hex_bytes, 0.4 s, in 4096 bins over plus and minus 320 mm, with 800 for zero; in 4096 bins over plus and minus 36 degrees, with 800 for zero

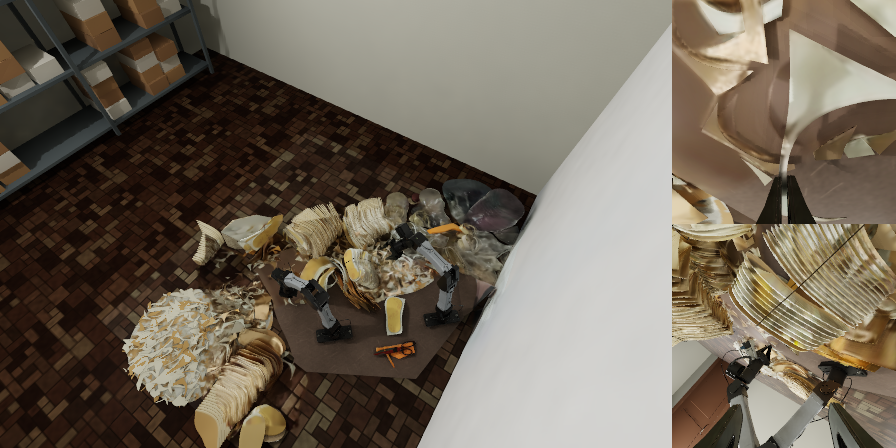R 266 1683 921, -69 72 -3, 55 51 -66, 61. L -270 1916 765, -3 100 -3, 99 3 -10, 6. Camera 1973, 0 83 55, 100 0 0

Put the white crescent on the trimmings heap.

8008008008008008005518067767D884A84179BFA7
